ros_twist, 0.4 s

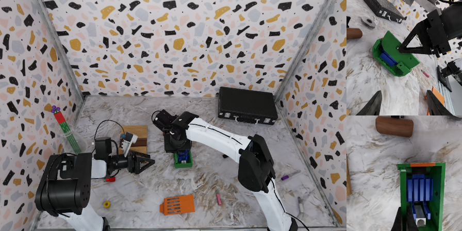R 343 44 101, 30 1 -95, 4 -100 0, 6. L 288 155 98, 26 -95 -18, -68 -31 66, 64. Camera -136 88 848, 66 -4 -75, -2 -100 3

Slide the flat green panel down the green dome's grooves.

right_twist: {linear: {x: -0.001, y: 0.000, z: 0.000}, angular: {x: -0.01, y: 0.01, z: 0.02}}
right_gripper: {position: 0.000}
left_twist: {linear: {x: 0.000, y: 0.000, z: 0.000}, angular: {x: 0.00, y: 0.00, z: 0.00}}
left_gripper: {position: 0.065}
